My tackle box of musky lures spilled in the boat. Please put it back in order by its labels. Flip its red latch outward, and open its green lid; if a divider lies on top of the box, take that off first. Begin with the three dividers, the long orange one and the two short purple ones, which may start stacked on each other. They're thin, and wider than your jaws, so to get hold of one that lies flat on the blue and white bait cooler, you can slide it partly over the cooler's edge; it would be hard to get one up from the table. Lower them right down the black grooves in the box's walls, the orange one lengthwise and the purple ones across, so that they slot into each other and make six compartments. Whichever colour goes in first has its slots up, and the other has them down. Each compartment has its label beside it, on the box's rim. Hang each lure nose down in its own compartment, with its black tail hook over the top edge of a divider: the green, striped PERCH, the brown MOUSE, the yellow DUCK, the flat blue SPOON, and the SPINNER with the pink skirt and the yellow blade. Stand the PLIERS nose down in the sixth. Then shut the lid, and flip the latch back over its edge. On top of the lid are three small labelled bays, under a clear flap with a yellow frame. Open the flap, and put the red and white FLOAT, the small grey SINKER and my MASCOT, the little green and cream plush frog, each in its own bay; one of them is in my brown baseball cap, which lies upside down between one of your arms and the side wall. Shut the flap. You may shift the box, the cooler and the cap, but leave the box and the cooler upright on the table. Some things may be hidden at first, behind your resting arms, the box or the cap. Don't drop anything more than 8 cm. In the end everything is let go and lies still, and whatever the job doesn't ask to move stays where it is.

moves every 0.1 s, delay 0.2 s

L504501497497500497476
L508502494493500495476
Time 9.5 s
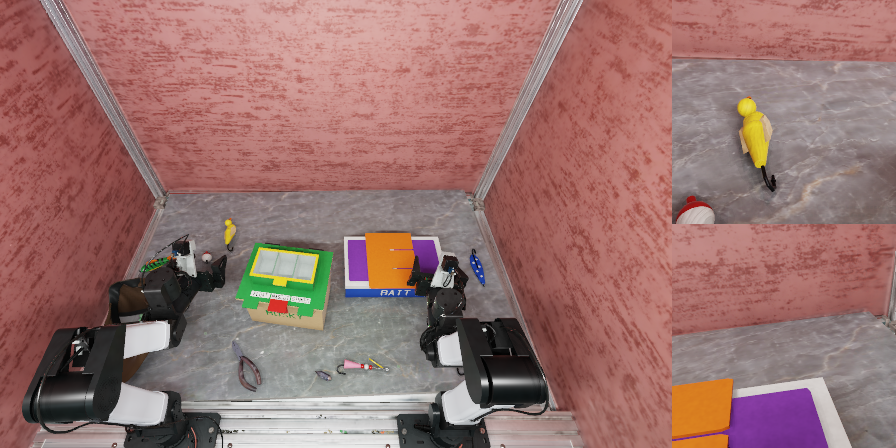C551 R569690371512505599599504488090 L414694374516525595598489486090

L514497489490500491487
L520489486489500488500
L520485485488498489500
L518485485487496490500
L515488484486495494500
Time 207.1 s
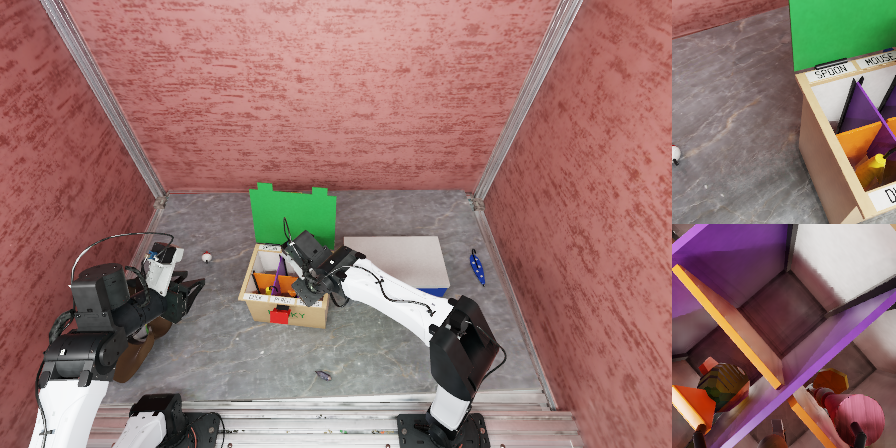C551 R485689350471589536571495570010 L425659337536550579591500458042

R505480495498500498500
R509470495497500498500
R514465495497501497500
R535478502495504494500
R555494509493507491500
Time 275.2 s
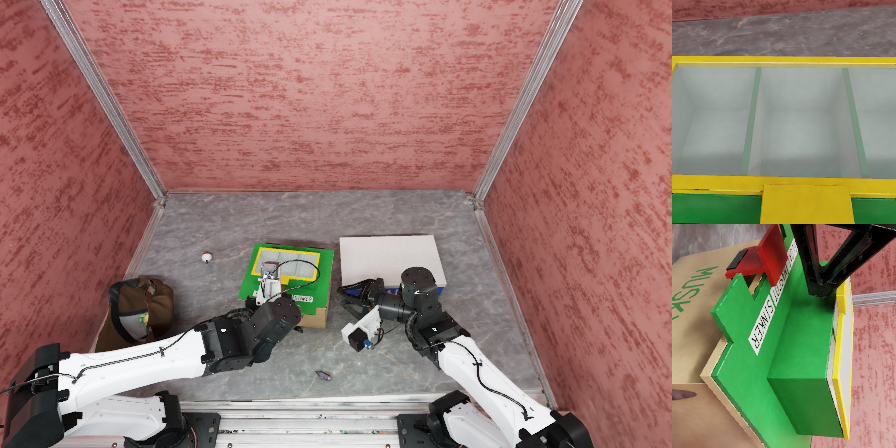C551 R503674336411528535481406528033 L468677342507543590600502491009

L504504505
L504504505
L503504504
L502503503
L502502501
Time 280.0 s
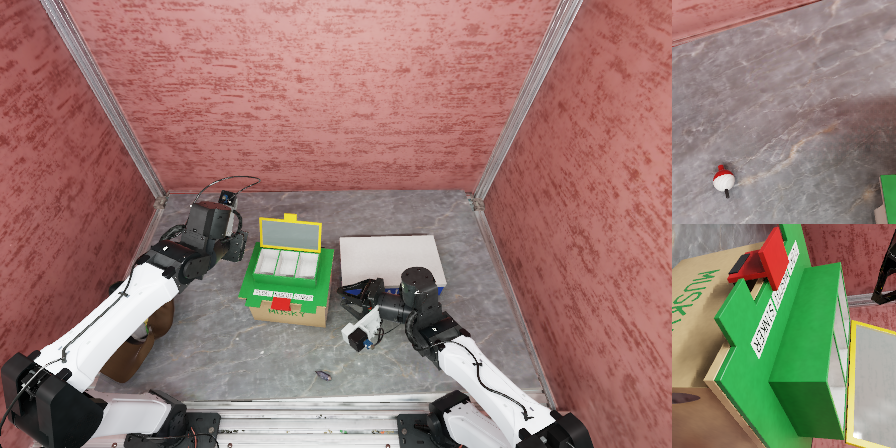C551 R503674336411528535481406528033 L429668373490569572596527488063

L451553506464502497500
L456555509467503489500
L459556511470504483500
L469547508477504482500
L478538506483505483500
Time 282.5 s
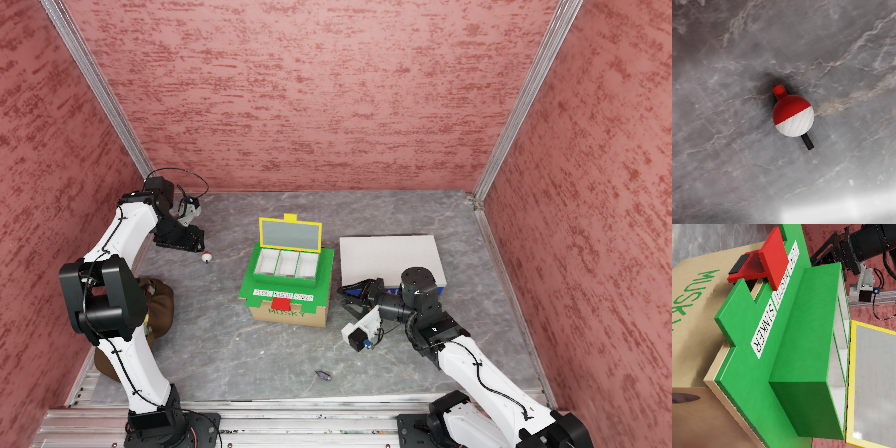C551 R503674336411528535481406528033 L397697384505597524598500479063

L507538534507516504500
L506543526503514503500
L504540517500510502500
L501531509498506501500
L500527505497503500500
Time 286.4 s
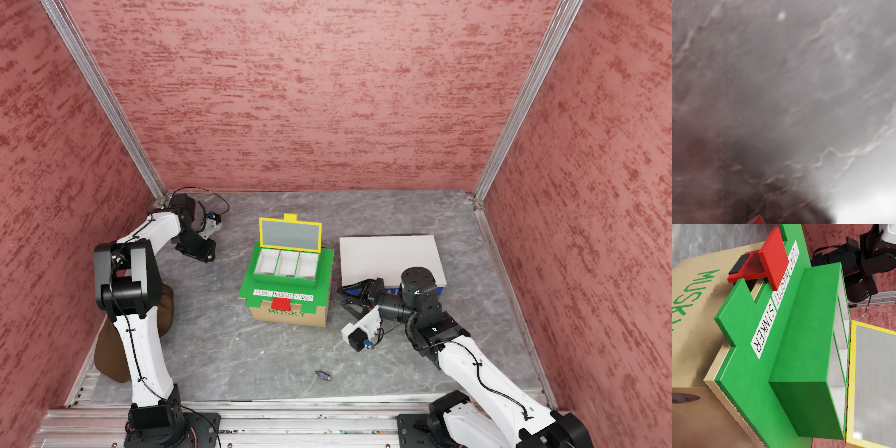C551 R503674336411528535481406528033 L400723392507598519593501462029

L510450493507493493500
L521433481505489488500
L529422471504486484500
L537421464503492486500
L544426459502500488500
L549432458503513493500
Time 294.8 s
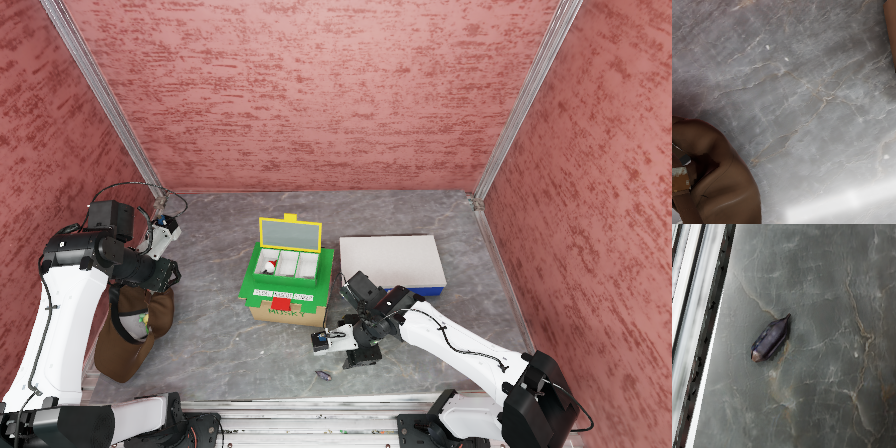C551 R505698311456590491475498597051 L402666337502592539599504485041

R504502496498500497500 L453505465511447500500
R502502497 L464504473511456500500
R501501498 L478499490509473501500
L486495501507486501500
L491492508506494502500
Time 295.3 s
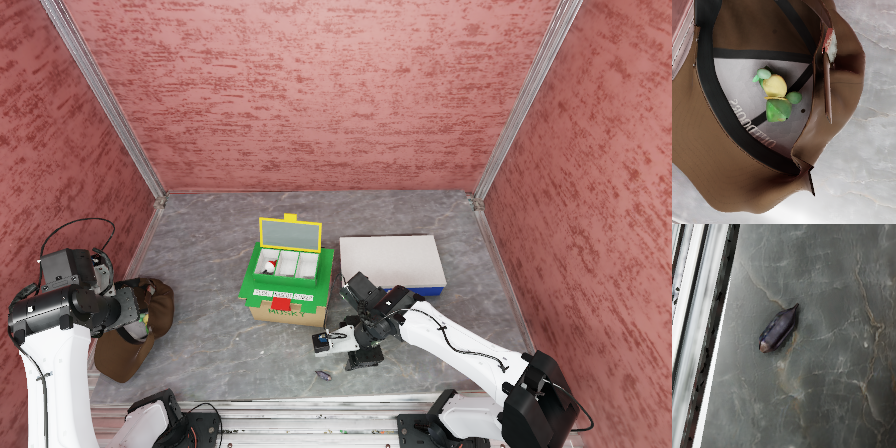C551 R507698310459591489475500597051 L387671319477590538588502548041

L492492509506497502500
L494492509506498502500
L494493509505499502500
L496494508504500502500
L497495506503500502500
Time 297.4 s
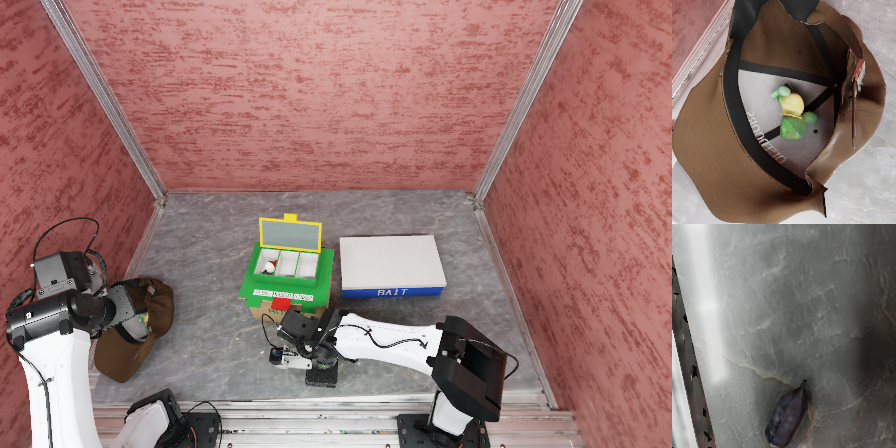C551 R492713306487599500504500600051 L385669321473587542585501553041

R508532501499502495500
R509526500500501495500
R507519501500501497500
R505512501
R505509501
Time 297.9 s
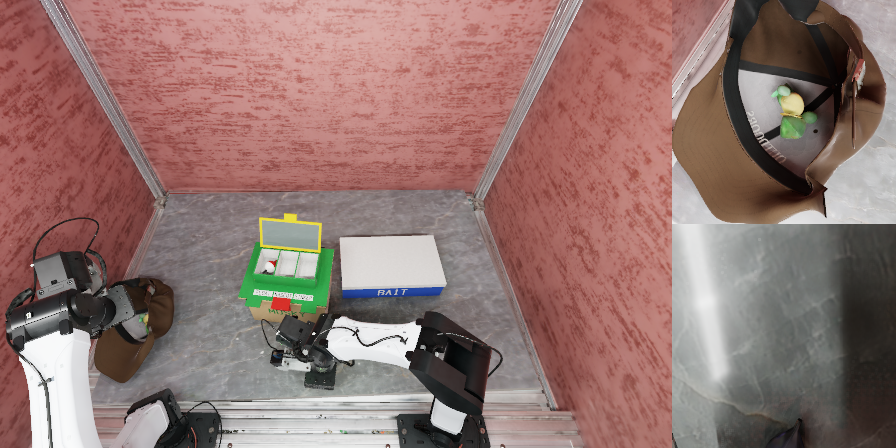C551 R492721306492600499506501600051 L385669321473587542585501553041

R506508500
R507508500
R507508500
R508508500
R507507500
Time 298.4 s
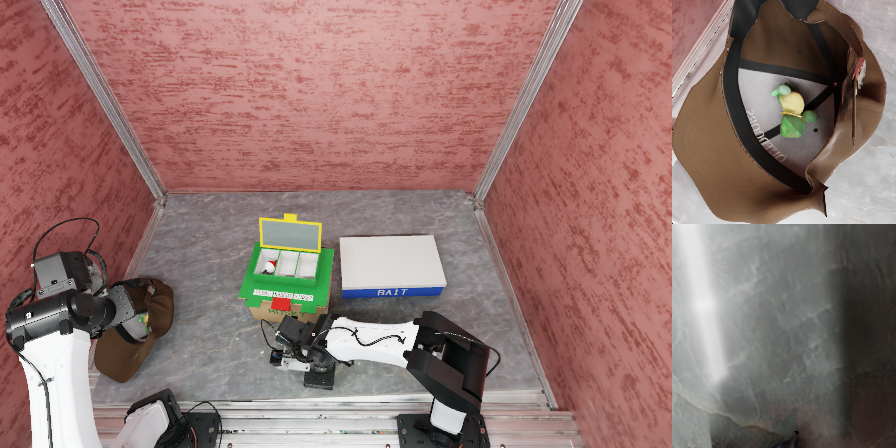C551 R492722307491600500507501600051 L385669321473587541585501553041

R504504501
R501502502
hold
hold
hold
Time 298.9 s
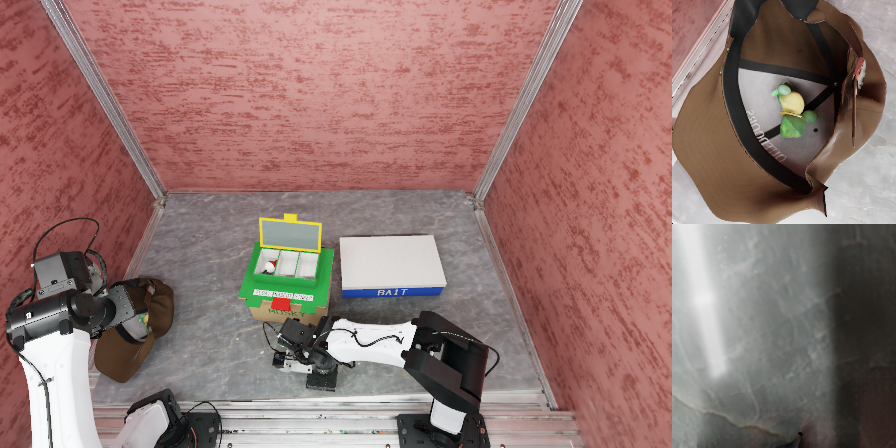C551 R493723306493600500507501600051 L385669321473587541585501553041

hold
R501500499500500499495
R501500499500500499495
R501500499500500499490
R501499500500500500490
R501499500500500500490
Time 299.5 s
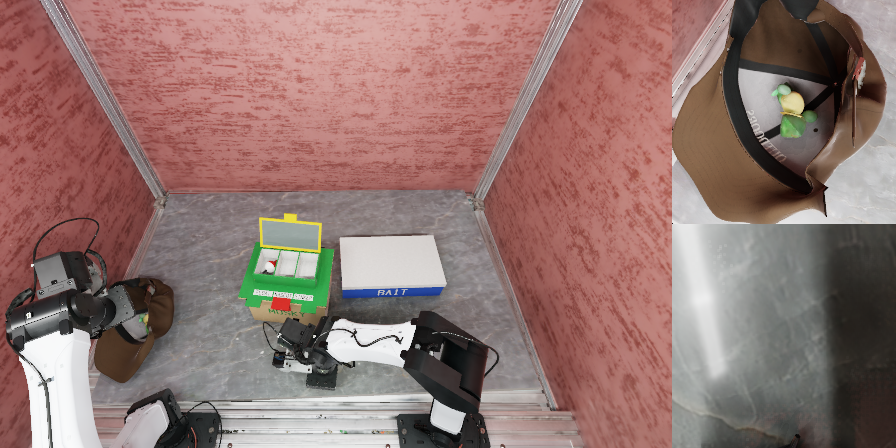C551 R493724307493600500507500600044 L385669321473587541585501553041

R501499500500500500490
R500499499500500500490
R500499499500500500490
R500499500500500500490
R501499500500500500490
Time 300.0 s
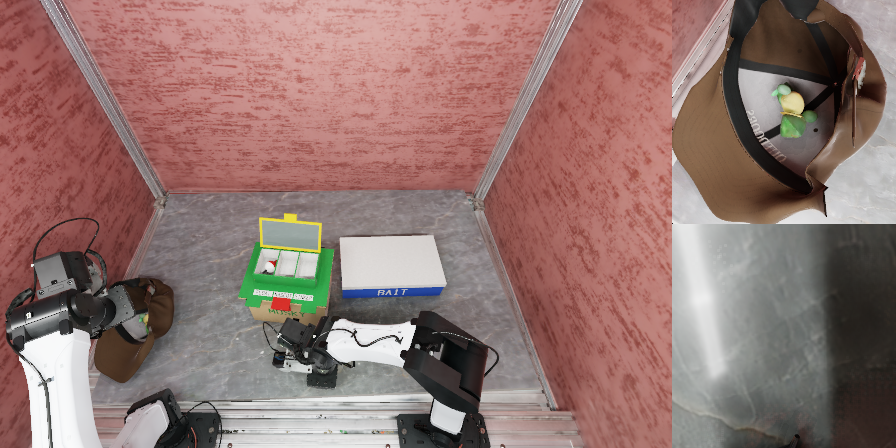C551 R493724307493600500507500600025 L385669321473587541585501553041

R501499500500500500490
R500499500500500500491
R500499500500500500492
R500499500500500500495
R500499500500500500495
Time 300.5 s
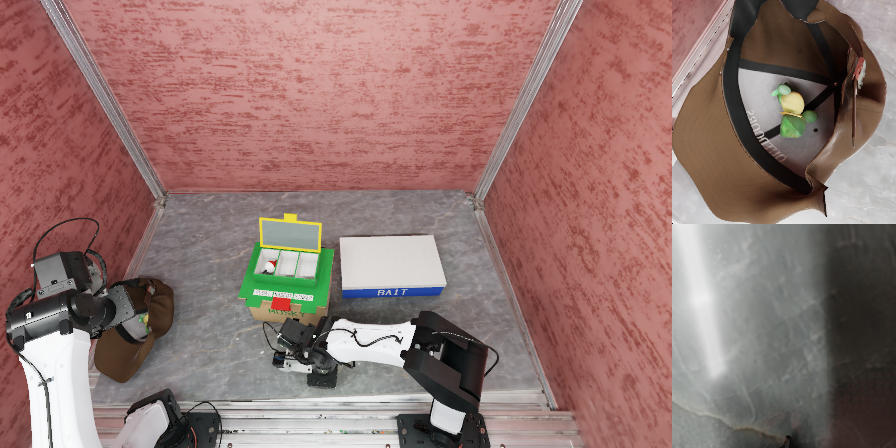C551 R493724307493600500507500600017 L385669321473587541585501553041

R501491500500500501505
R501482499
R496461501504497507500
R489441505508493513500
R482422513513491521500
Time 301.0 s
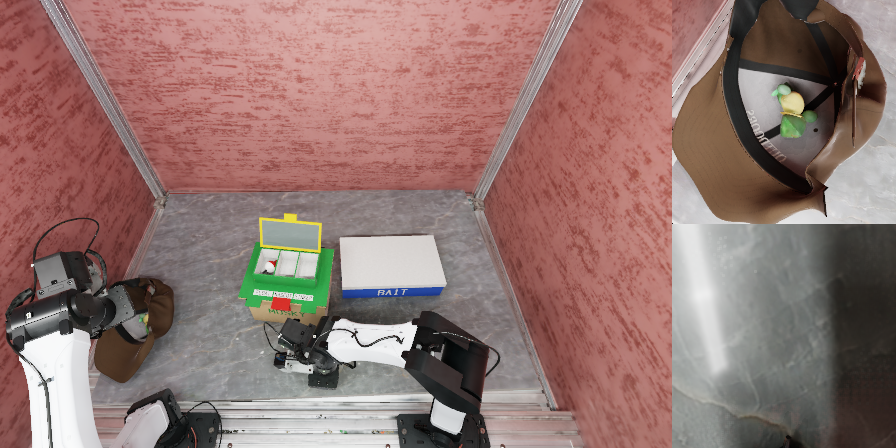C551 R495722306495600500507501600017 L385669321473587541585501553041

R480414518516489523500
R484416526515498521500
R487419532512507519500
R490426546507523517500
R491429553503534516500
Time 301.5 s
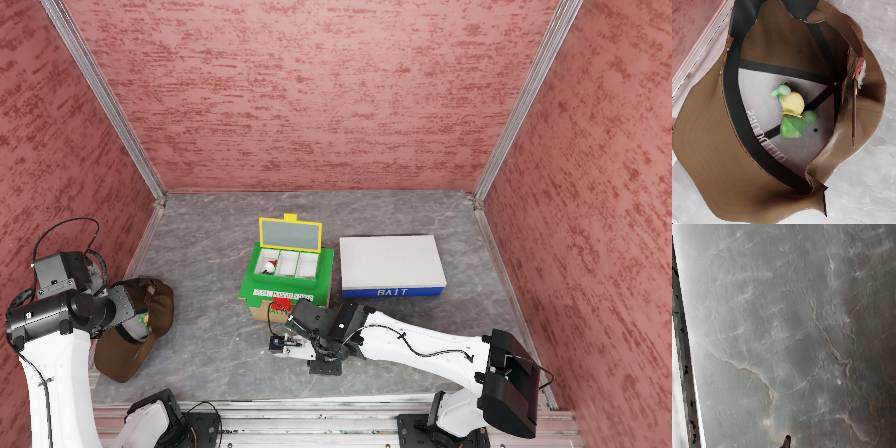C551 R490692312469594514505486599017 L385669321473587541585501553041

R493438562499546516500
R493449569495554516500
R495467576493559515500
R496477581494562515500
R494487567498551513500
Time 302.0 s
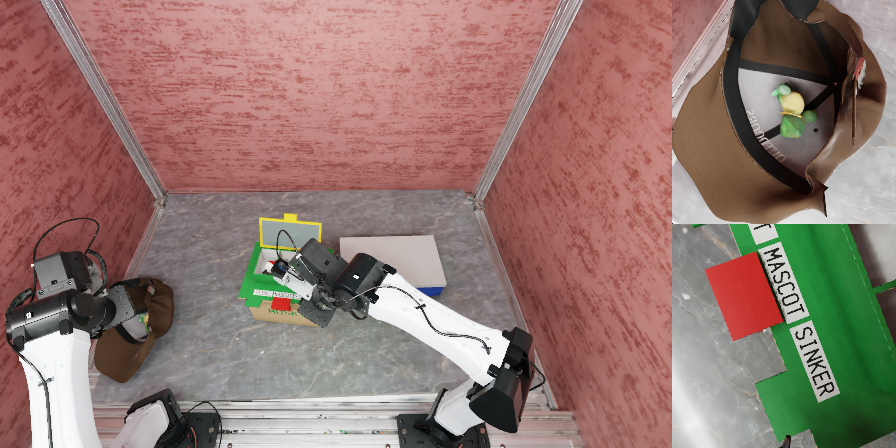C551 R487669336466588533557492582017 L385669321473587541585501553041

R492493552502540510500
R494494529504524507500
R495490519505514506500
R495487513506508505500
R494487511506504505500
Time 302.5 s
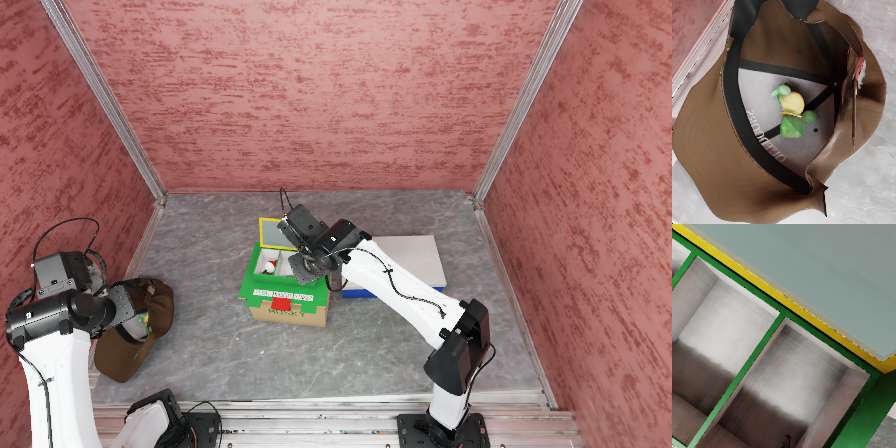C551 R487670352478588543588499547017 L385669321473587541585501553041

R493487510506503505500
R493487510505502505500
R493487510505501504500
R494490508504501504500
R495496505503500502500
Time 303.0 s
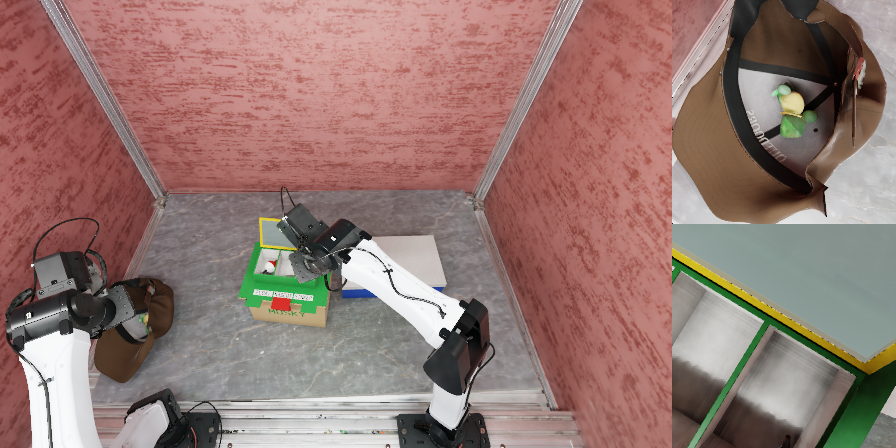C551 R486667353477586546590500544017 L385669321473587541585501553041

R498502502
R499503501
R501504500
R501505499
R501504499
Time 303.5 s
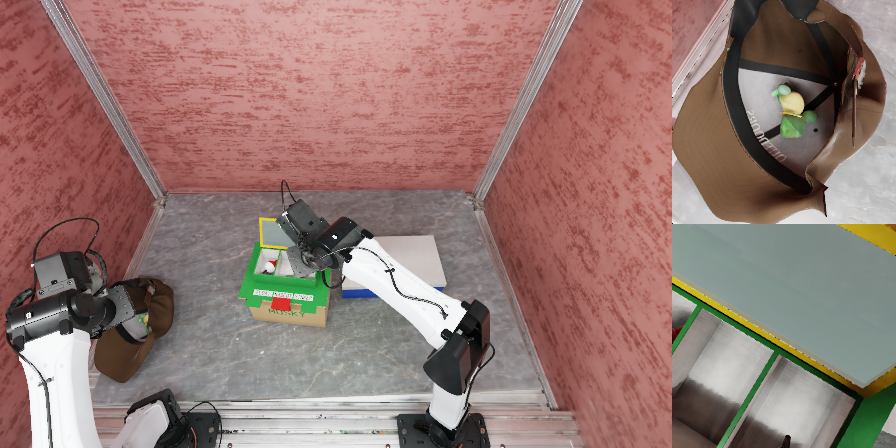C551 R485665355475584549590501544017 L385669321473587541585501553041

R501504499
R501504499
R501504499
R501503499
R500502499
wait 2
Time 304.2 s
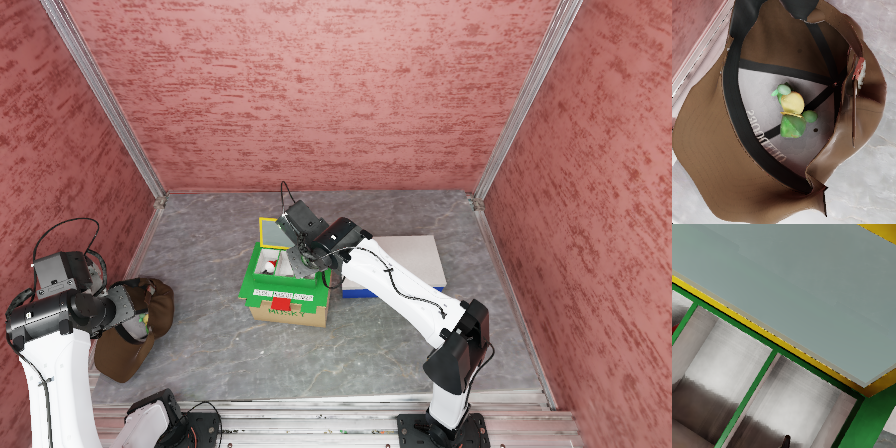C551 R485666355476584548590501544017 L385669321473587541585501553041

R499502501
R498504502
R497505503
R497506504
R496506503
R496507503501500502500
R497511502
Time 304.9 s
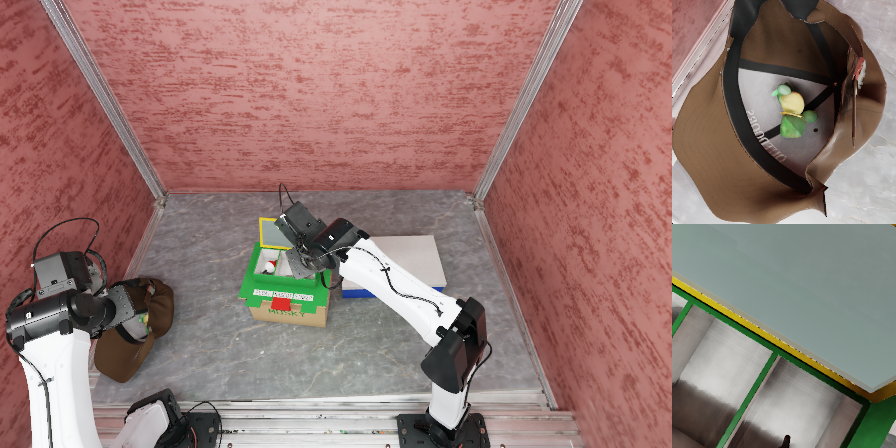C551 R485669356477585547590500544017 L385669321473587541585501553041

R498513502
R498508501
R498501501502500503500
R500496499
R502494497
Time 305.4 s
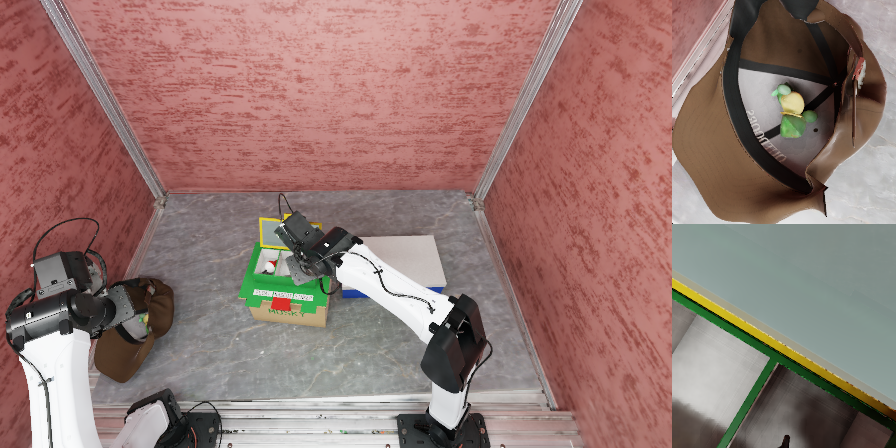C551 R483676356477585547590500544017 L385669321473587541585501553041

R503494497
R503494497
R503494497
R503493497
R503494497
R503494497
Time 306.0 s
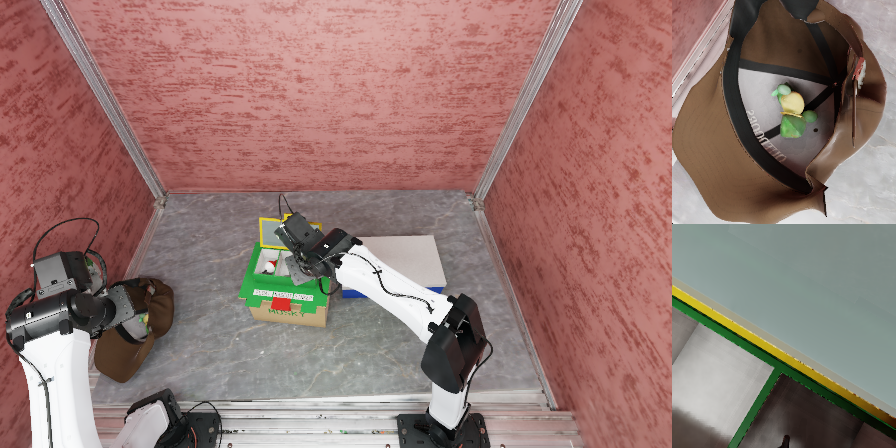C551 R483676357477585547590500544017 L385669321473587541585501553041

R502496498
R500497499
hold
hold
hold
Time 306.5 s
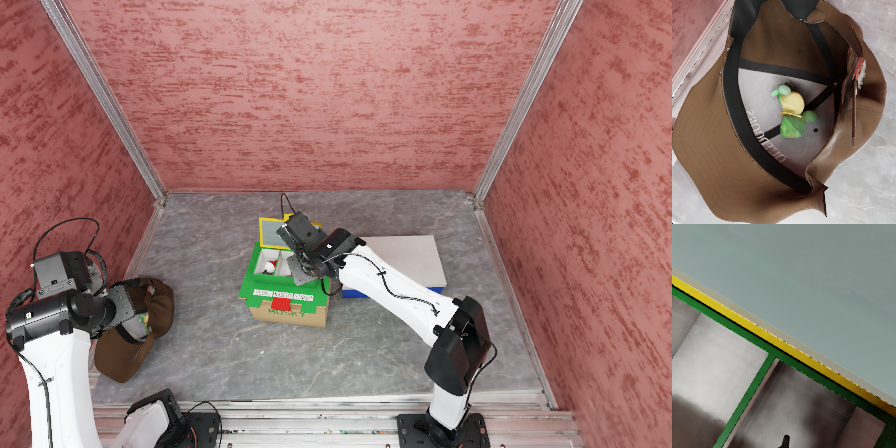C551 R484675356477585547590500544017 L385669321473587541585501553041

R499500501501500501514 L498506505500502495500
R499500501501500501511 L496512511500503490500
R500499500500500500507 L488525518499505482500
R502500499 L482536525498508476500
R503490498 L477544528498510473500
R504479496498500498500 L479545530500512472500
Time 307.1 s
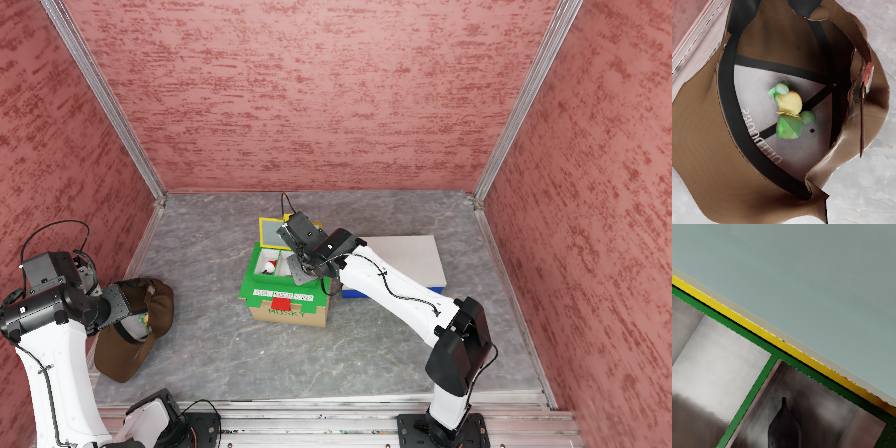C551 R484674356476584548590501544028 L380675324484591538582491556041

R503465494498498500500 L487540527502511480500
R500459494499495501500 L493534524505509487500
R504463489499484503500 L500530519506507495500
R509468485499472504500 L505534514505505497500
R515465480503462505500 L507537511503504497500
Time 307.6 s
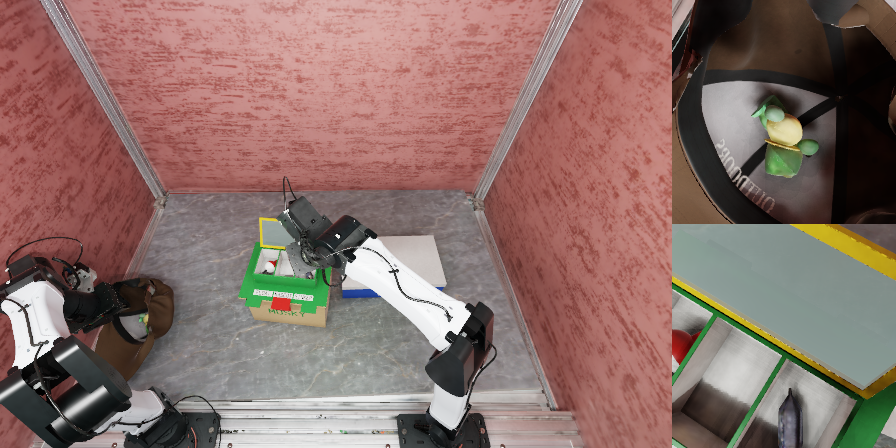C551 R484659355470582549588504547028 L372692332511593535581472551041

R517452475510455508500 L506537511502503498500
R513455473513458508500 L506536513502502498500
R508466474513463506500 L507536512502502498500
R500487482508473502500 L507533510
R494502491503482500500 L507531508
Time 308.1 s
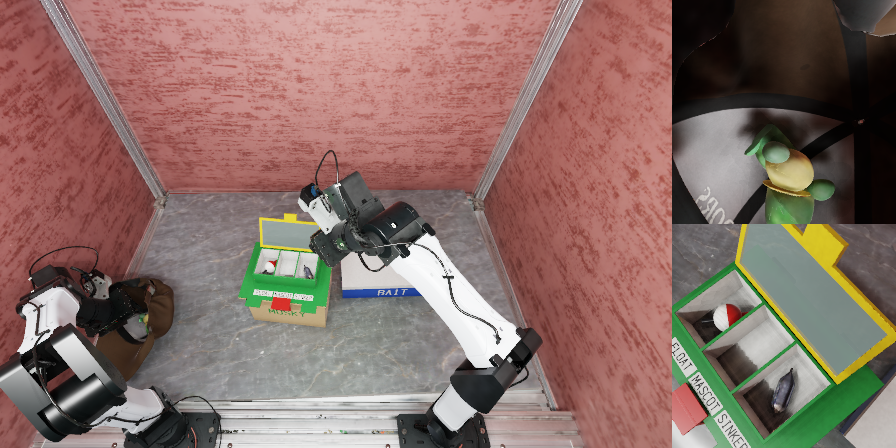C551 R493641349445572542563502578028 L373706335512593535582471549041

R492509496499489499500 L507524507
R494508498498493499500 L507520506501500497500
R495507500498496500500 L507516504500500497500
R495507501498497500500 L508515501499500496500
R496507502498498500500 L508512499499501496500
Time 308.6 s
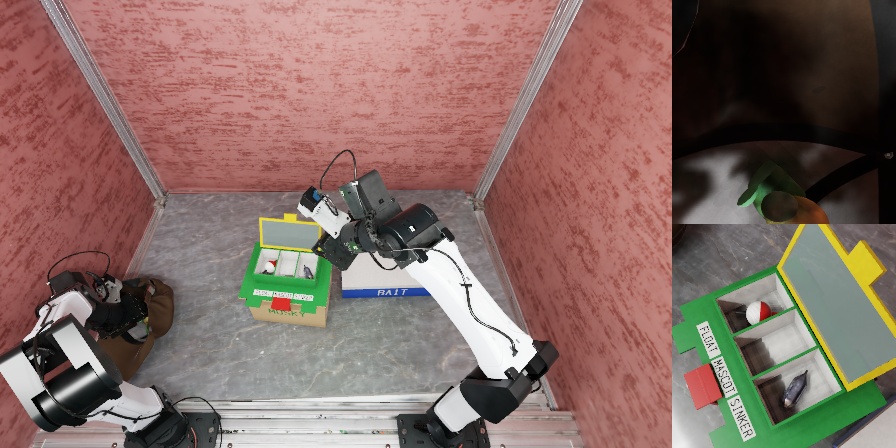C551 R493639346440570537552499586028 L373713338511592537582470548041

R496506502 L509510498499501496500
R497505502 L509508498499501496500
R498502501 L509508497498501496500
L510508497498501496500
R499498501 L510508497498501496500
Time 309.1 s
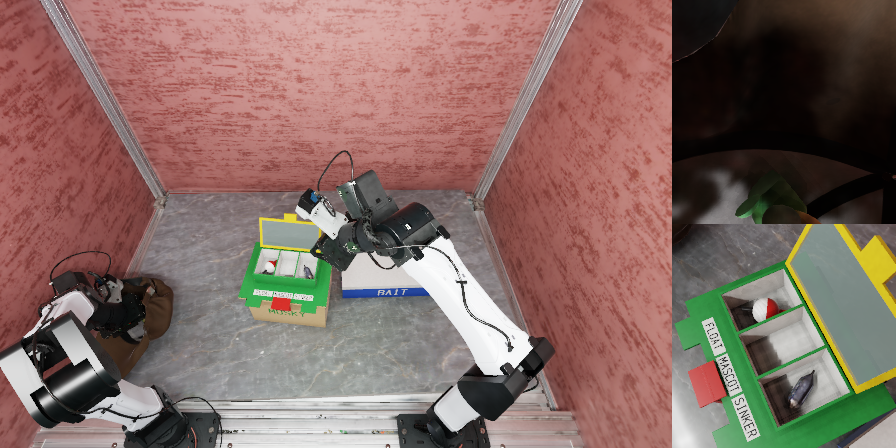C551 R492642346439572535550501587028 L373714338511592537582470548041

R500498501 L509507497499501496500
R500498501 L505504497
R499498501 L503502499
hold
hold
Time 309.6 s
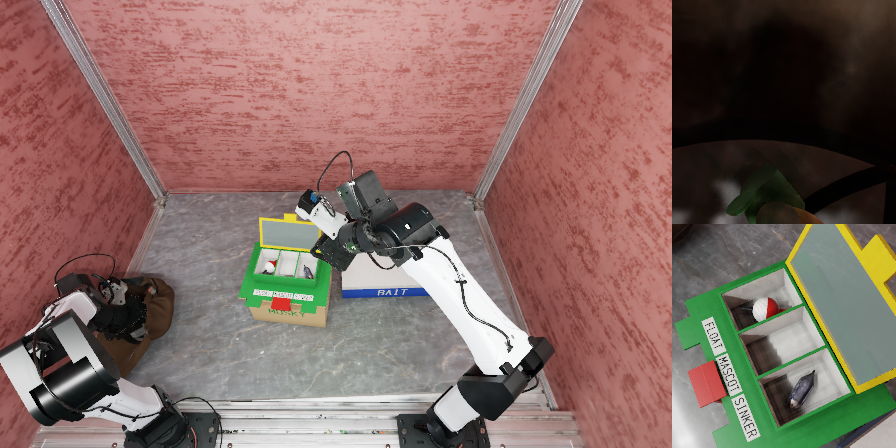C551 R492642347439571535550500587028 L375716338515592536582468548041

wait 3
L499501500
L499502500
L499504501
L500506502
L500506502
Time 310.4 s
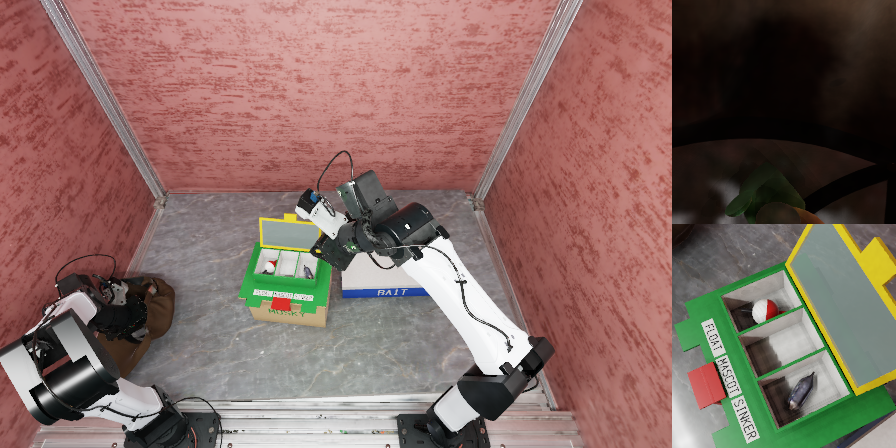C551 R492641347439571535550500587028 L376717338515592536582468548041

L500505501
L499502502
L499501502
hold
hold
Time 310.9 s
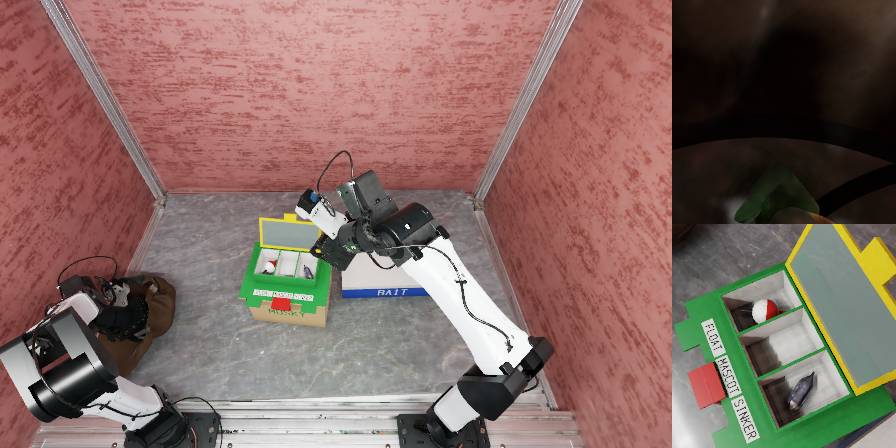C551 R492641347439571535550500587028 L376719338516592536581467548041

L500501501500500501495
L500501500500500501495
L500501500499500501490
L500500500499500500490
L500500499499500500490
L499500499499499501490
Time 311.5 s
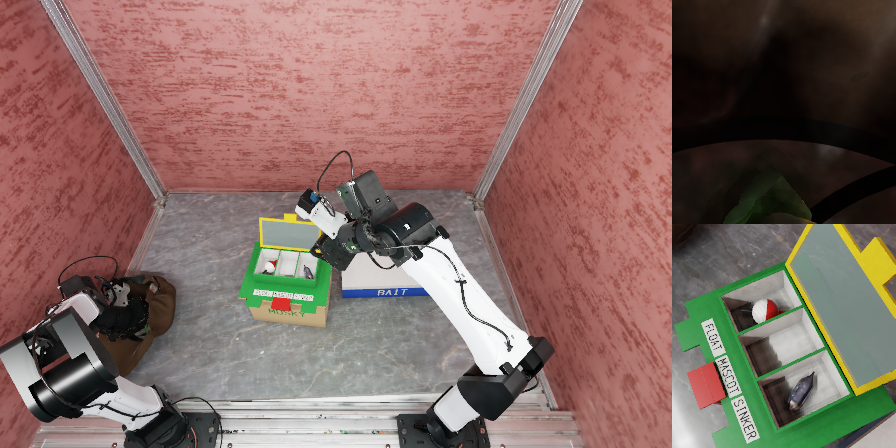C551 R492641347439571535550500587028 L376719338515592536582467548028

L499499499499499501490
L499499499499500501490
L499499499500500500490
L499499499500500500495
L499499500500500500495
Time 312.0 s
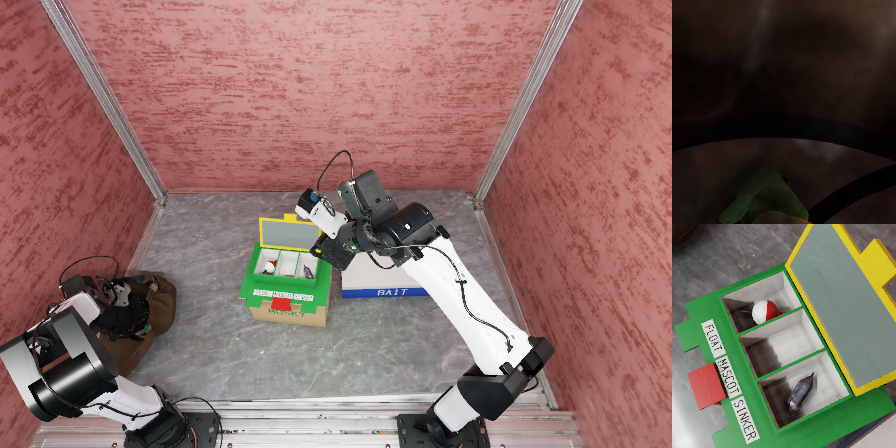C551 R492641347439571535550500587028 L376719338515592536582468548019

L500493497499500500495
L501487494498500499505
L499474492
L497462491
L496452492
